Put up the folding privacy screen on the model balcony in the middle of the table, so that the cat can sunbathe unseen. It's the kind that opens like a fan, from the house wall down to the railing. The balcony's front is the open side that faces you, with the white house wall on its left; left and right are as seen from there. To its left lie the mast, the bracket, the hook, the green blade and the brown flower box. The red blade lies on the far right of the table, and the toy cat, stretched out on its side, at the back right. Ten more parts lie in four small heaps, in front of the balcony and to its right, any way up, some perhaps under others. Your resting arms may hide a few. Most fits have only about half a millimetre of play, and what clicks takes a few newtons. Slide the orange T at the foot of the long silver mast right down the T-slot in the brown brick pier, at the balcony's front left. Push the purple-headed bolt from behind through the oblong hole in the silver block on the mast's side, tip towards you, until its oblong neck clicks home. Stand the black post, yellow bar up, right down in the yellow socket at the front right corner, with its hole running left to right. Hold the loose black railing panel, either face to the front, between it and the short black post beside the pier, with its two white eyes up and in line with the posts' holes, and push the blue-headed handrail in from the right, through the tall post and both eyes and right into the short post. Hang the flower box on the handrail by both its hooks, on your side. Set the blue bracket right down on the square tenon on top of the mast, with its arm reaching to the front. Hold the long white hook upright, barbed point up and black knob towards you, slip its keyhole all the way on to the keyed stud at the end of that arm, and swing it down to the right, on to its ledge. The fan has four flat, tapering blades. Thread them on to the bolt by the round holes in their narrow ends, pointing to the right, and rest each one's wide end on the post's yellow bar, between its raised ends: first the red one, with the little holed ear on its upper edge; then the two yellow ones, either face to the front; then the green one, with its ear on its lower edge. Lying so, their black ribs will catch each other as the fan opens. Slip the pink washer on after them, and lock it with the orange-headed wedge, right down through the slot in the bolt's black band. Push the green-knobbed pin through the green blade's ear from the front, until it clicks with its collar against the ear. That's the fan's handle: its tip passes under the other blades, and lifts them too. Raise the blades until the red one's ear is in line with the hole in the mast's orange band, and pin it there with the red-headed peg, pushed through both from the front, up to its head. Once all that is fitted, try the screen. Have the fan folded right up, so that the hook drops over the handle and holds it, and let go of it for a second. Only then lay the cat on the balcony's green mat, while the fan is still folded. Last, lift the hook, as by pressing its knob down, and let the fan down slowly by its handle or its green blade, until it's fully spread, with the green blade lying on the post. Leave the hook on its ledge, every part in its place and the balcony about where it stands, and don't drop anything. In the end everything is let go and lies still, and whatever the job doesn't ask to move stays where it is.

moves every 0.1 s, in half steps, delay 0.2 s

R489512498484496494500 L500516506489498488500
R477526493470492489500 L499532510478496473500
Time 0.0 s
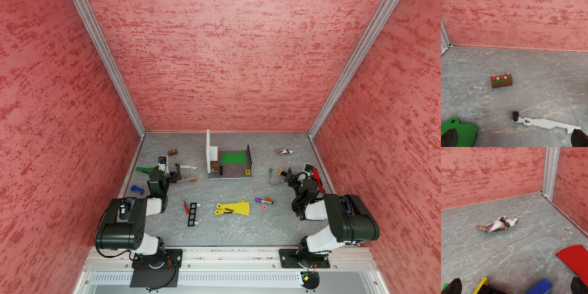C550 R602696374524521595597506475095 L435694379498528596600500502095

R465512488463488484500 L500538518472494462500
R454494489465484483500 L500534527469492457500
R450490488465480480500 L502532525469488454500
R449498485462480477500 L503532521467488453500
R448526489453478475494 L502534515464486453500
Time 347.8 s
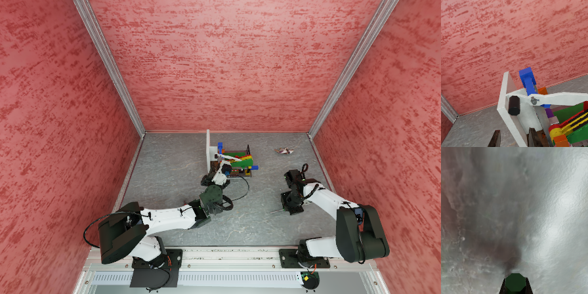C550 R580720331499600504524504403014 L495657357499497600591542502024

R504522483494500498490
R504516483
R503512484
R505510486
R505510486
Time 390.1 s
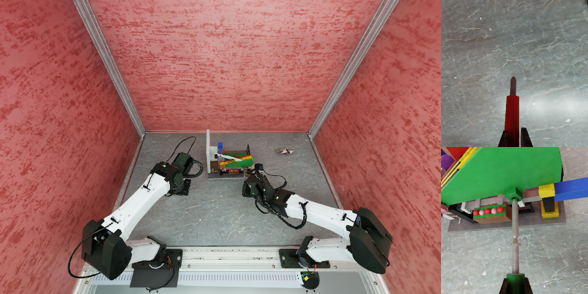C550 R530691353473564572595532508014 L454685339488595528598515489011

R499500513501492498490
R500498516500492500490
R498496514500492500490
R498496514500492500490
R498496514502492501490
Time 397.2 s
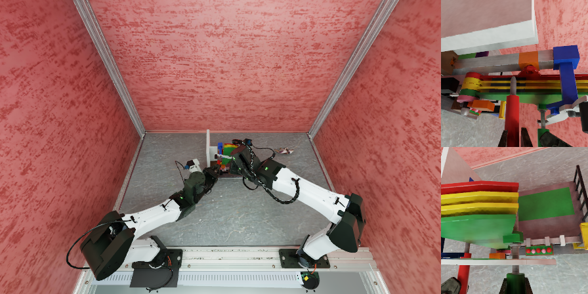C550 R516666364476567571595531503014 L499670362550521584529405506011

L504482501505502494490
L502490501
L502496501
hold
hold
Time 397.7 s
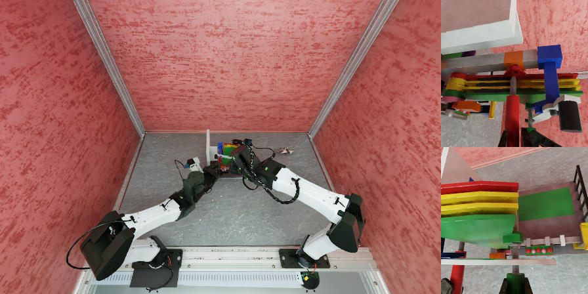C550 R516666364476567570595531503014 L500666362552516584526403502011

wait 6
R497498500
R497498500
hold
hold
hold
hold
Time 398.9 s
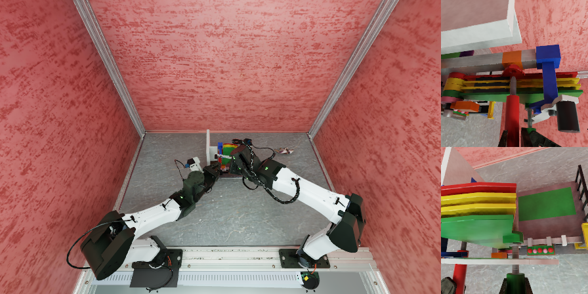C550 R516666363475567570595532503014 L500666362552516584525403502011

hold
L497506497
L497512495
L495514493502500501490
L497512500
L500510503504502501490
L501508508
L502502510
L502498507
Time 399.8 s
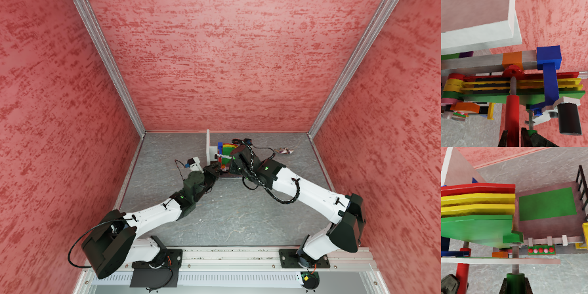C550 R516665363475566570595532504014 L500667363552515584525403502011

L503494503
L504488501506502500490
L503486500506502500490
L503488500506502500490
L503490500506502500490
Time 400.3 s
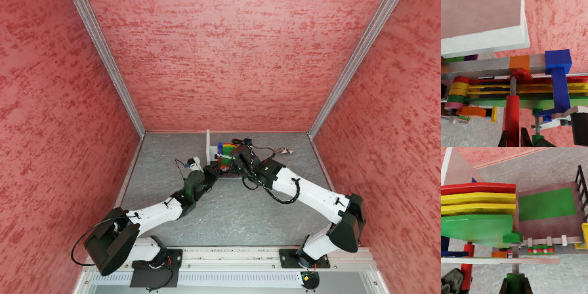C550 R516665363475566570595532503014 L500668364551516584526403503011

L503490500
L503494500
hold
hold
L502500501
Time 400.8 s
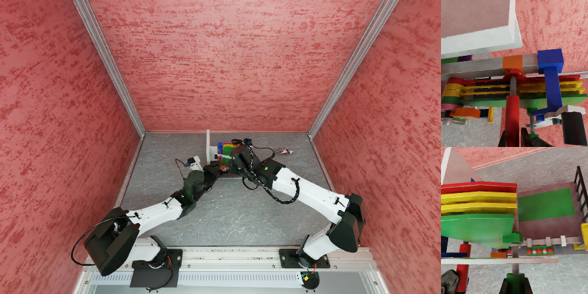C550 R516665364476566571595531503014 L500667364552514584525403500011

hold
L500502503
hold
L499502504
L499500504
L499498504
L499498507
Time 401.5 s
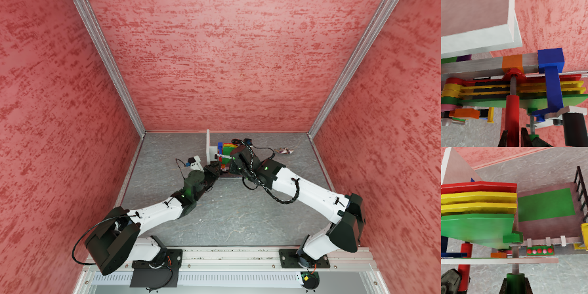C550 R516665364476566571595531503014 L500667364552514584526403500011

L498498509
L498498511
L501498511
L500498516
L498498517
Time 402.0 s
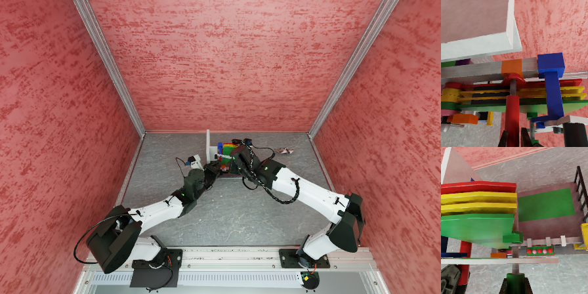C550 R516665364476566571595531503014 L500667366552514584526403500011

L500498516
L498498514
L497498516
L497498516
L499500510
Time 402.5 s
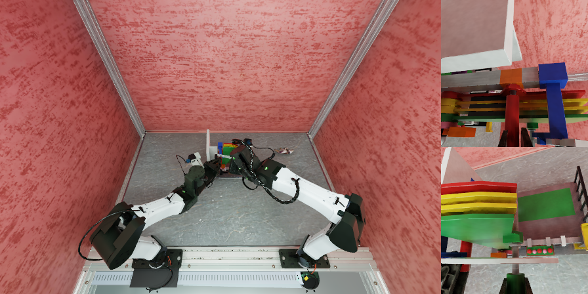C550 R516665364476566571595531503014 L500667369552514584526403501011

L499500504
hold
hold
L500498500
L498496499
L499498502
L499500504
L499500504
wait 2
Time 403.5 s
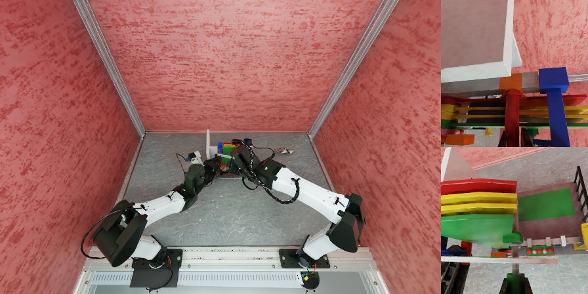C550 R516665364476566571595531503014 L500667371553514584525403500011

hold
L501500498
L501500496
L500500500
L499500504
L499500504
hold
L500500500
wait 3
R497500500
R496500499500498500490
R503502500 L500500500500500500514
R510504501
R510504501499500502514 L500500500500500500511
R508504499
R507504498
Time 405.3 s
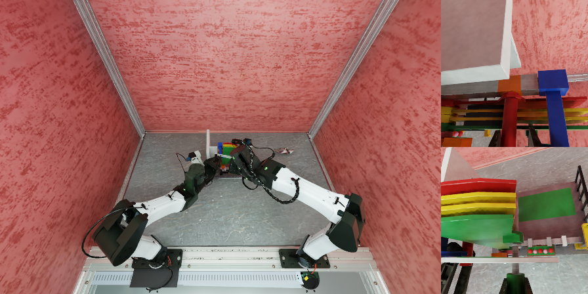C550 R516665364475566571595532503015 L500666371553514584525403500023

R508506497498500499490
R510508495497498497490
R510508495497500497494
R510508495
R510508495
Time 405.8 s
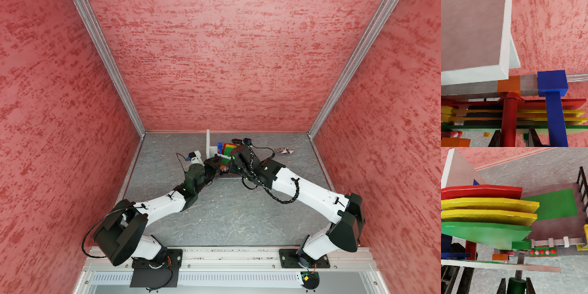C550 R515665364475566571594533503018 L500666371553514584525403500023

R508506497
R507502495498498499512 L498506499
R504500495498498499512 L496508499497498503500
R507502495498500496507 L487520475492498503500
R511504496498502496500 L478532452486498504500
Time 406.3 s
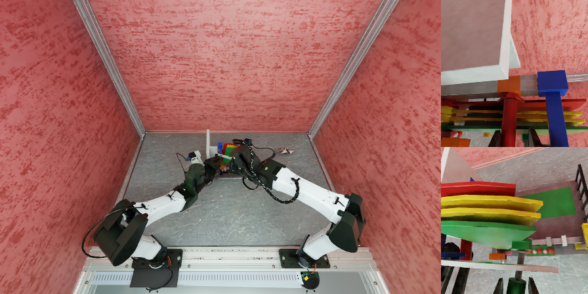C550 R516666364475567570595532503025 L500666371553514584525403500023

R511494481498498493500 L464534429488500511500
R513480464498494490500 L455532421491500516500
R520464467499484483500 L456520443493502526500
R527454475501476477500 L458514472497502534500
R532462506501468469500 L466530497490502545500
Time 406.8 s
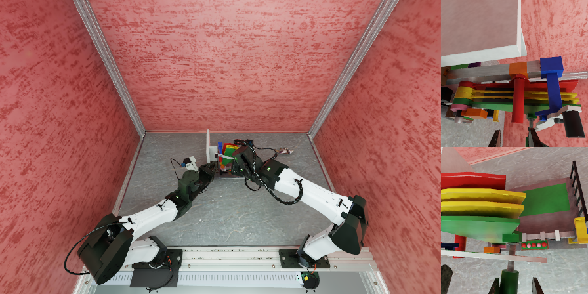C550 R519666361476569568596529504029 L495667362552516584528404501023

R535478530497464463500 L471542509487502552500
R544492549496462459500 L477530514488504548500
R542506552493458457500 L478522516489504543500
R539518550490452457500 L485526508489504530500
R540518548489450458500 L496526499490504521500
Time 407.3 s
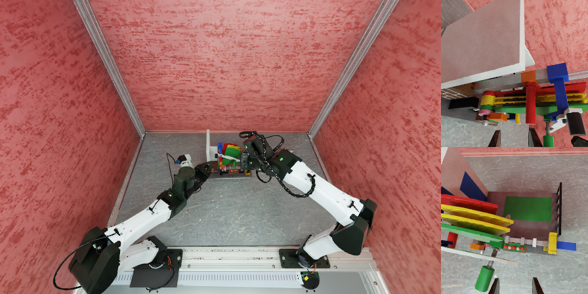C550 R527658365477572565597513519029 L488667363546529584549413503023

R543516554490446462500 L501524493491504513500
R544516557493444465500 L502518494493504508500
R525518538494456473500 L504510495495504506500
R522522538496458478500 L505506497
R524524545496458480500 L505504497
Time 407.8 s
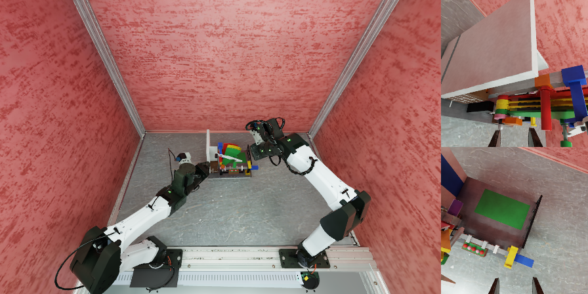C550 R540659377480580557590493542029 L486670364543536583558419505023

R523522549496460483500 L504502498
R535528560498466485507 L503502497
R532532560498464487507
R535536563499464489500
R523528549499472492500
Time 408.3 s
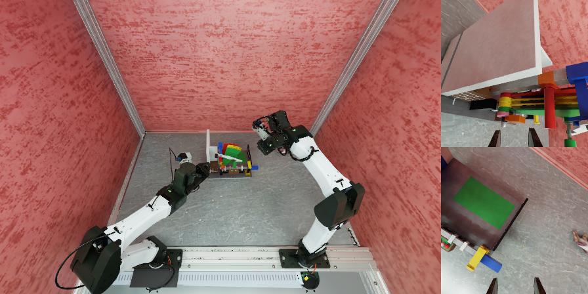C550 R548662386479583551579484559033 L486671363543538582559420506023

R520534547500472494505
R522536551501472496505
R530544563501470496500
R525538554503478497500
R525538554503478497500
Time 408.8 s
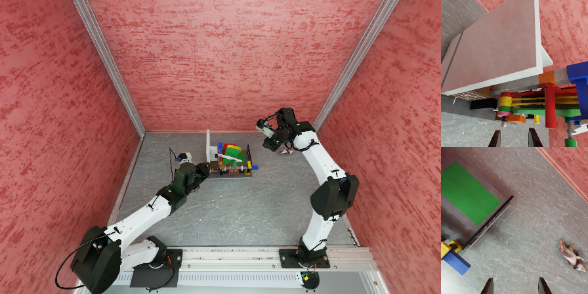C550 R557668395476585547569480570039 L486671363543538582560420506023

R526538552504474498500
R534544561507472498500
R526542549504478498500
R531544546504478498508
R530540548506476500508
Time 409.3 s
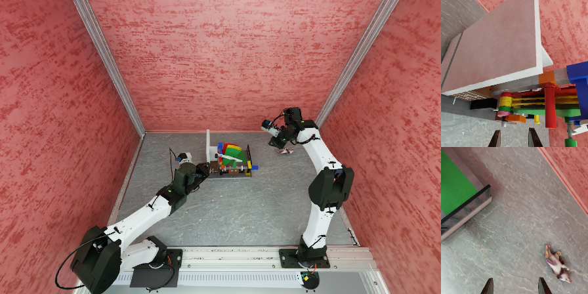C550 R567675404475585545560477577039 L486671363543538582560420506023

R539544555507474501505
R533540545506480502500
R537546540504480501505
R535546539507478501505
R544552544507474501500
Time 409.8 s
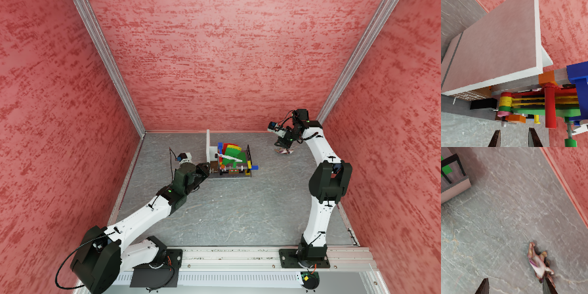C550 R578682411472585545552474581048 L486671363543538582560420506023

R532546536506480502500
R538548533507480501500
R537548530509478502500
R546554532509476502500
R536552529506480502500
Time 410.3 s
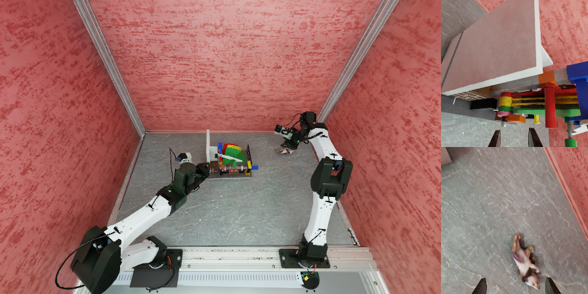C550 R588689416470584546544470585051 L486671363543538582560420506023

R534548522505486504508
R524538518505488504508
R520534517503490505500
R515538516500492506500
R517538514500494506500
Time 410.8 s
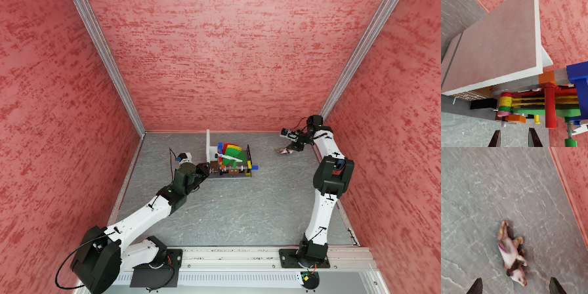C550 R598695419468582547537466586058 L486671363543538582560420506023

R511534512499494507500
R508530512500494506500
R505530512499494507500
R505530510499494507500
R505532510499496507500
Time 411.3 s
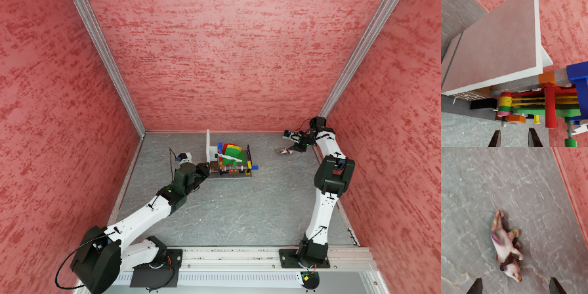C550 R603698420467582547535464587058 L486671363543538582560420506023

R502530507498496506500
R498528509498496506500
R493528508496496507500
R492526506496496507500
R490524505496498507500
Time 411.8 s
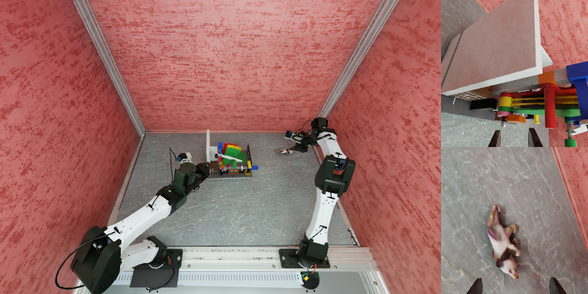C550 R605699420467582548535463586058 L486671363543538582559420506023

R492522503496498507500
R492520503496498507500
R495514503
R497504500
hold
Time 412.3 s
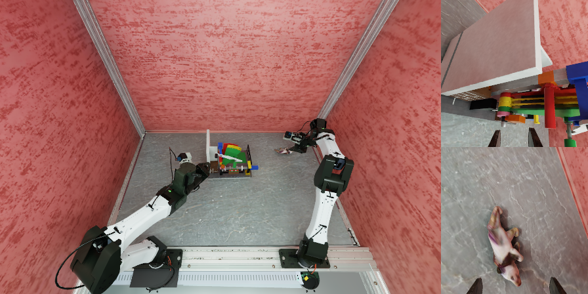C550 R604702421465581546534465587058 L486671363543538582559420506023

hold
hold
hold
hold
hold
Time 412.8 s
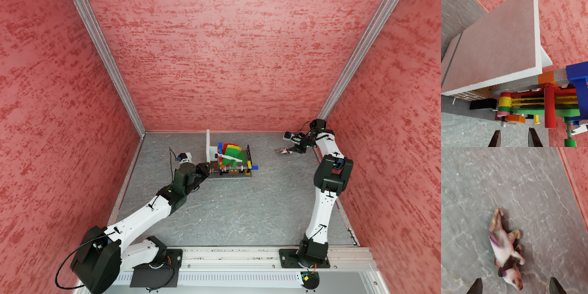C550 R603703421463581546534466588058 L486671363543538582559420506023

hold
R494524510501498498500
R487544521503496497500
R487550521503496497500
R488562516
R484562510497496497500
R482558505
R483548504
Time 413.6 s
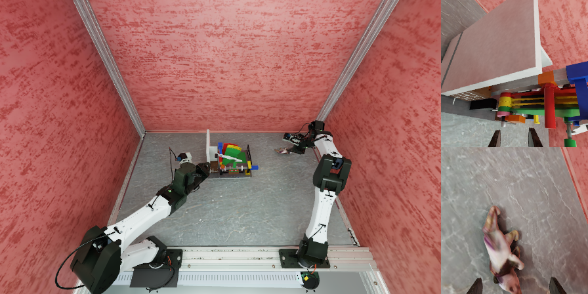C550 R604707423464581547534465587058 L486671363543538582559420506023

R486536501
R487528499
R487526499
R487526499
R489526501
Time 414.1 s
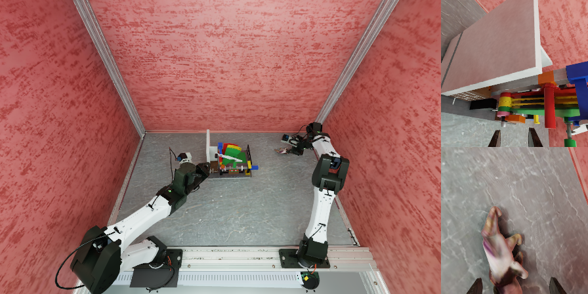C550 R603711424463581546534465587058 L486671363543538582559420506023

R489532501
R493534502
R497530503
R499528504
R497524503
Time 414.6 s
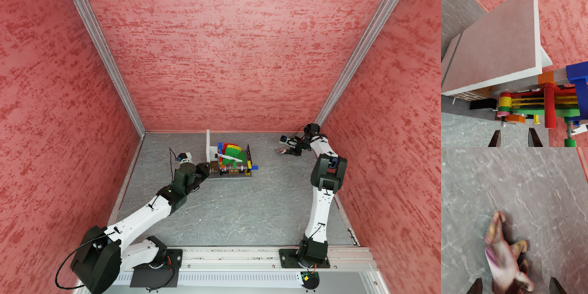C550 R601714425463581545533466588058 L486671363543538582559420506023

R496524502
R494526500
R496526502
R497522500
R499516502
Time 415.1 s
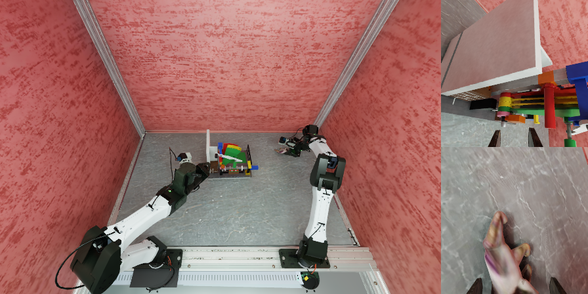C550 R601717425463581545532465588058 L486671363543538582559420506023

R500512500
R500510500
R500510500498502499494
R500510500497502500494
R498510499
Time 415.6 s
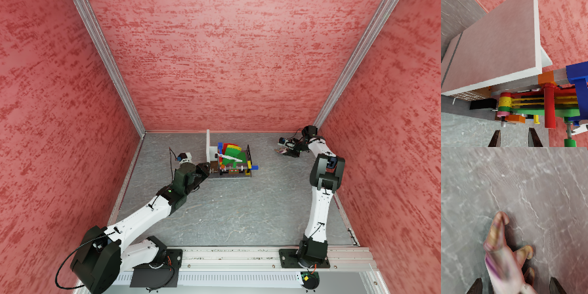C550 R601718425463581545532465588058 L486671363543538582559420506023

R498508499
hold
hold
R500496500500502500460
R500496500500500500460
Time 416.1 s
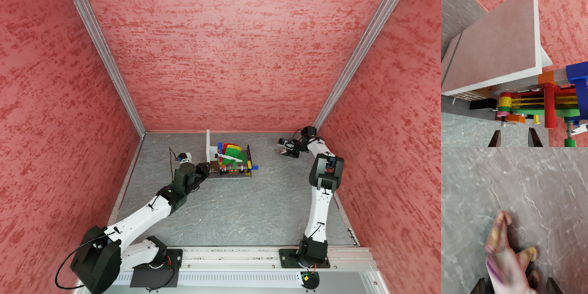C550 R601720425463582544532466588053 L486671363543538582559420506023

R501496498500500500460
R498496499500500500460
R498496499500500500460
R498496499
R498496499
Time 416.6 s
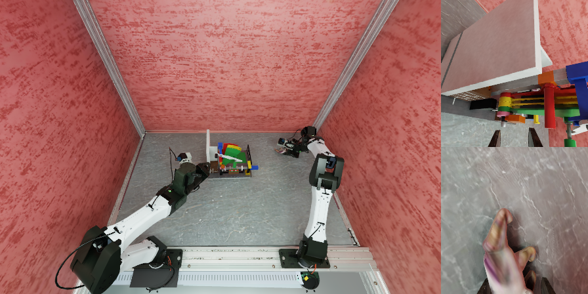C550 R600720425464582544533467588044 L486671363543538582559420506023

R498496499
R498496499
R498496499
R498496499
R498496499
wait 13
R503498500
hold
R502498501
R503498503
R503498503
R503498503
R503498503
R503466497
R501434490497500500490
R487402497500500500490
R474374509507498498490
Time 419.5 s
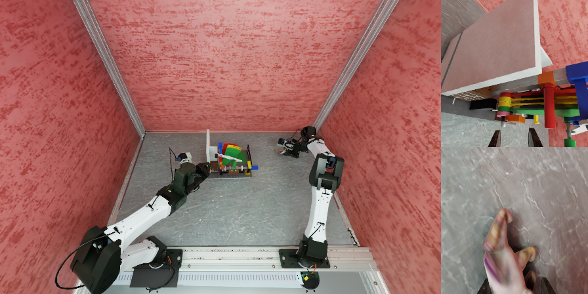C550 R600719423463583542533470589044 L486671363543538582559420506024

R448384511510494498490
R427408505506492500490
R415436500503490500490
R439460500
R445460500501496498490
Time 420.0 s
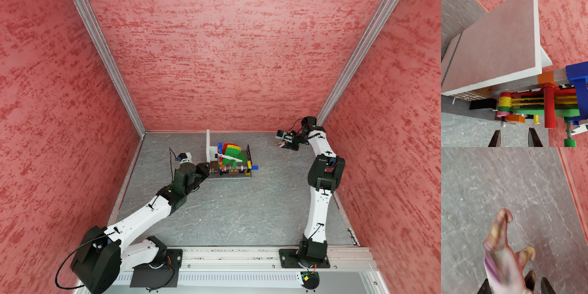C550 R590701424461582542528468590044 L486671363543538582559420506024

R446448501504496498490
R436434503507494498490
R446440504508496499490
R440442498507494501490
R440442493507496501490
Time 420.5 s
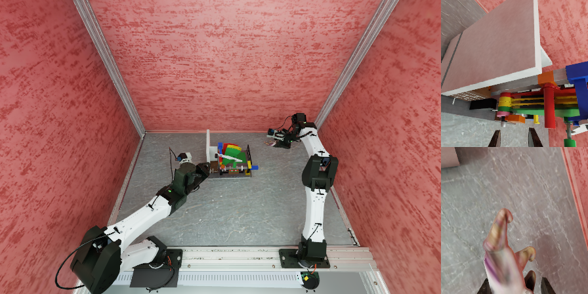C550 R576697423459583537523470593044 L486670363543538582559420506024

R433440492507494501490
R444444497508496499490
R441444494508494499490
R441446491508494499490
R432446486506494500490
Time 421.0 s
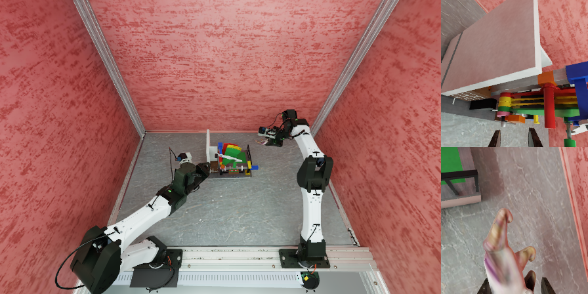C550 R564692420457583535518470594044 L486670363543538582559420506024

R448450492507496501490
R444448491507496501490
R444452485507496501490
R435448480507494501490
R448454487507494501490
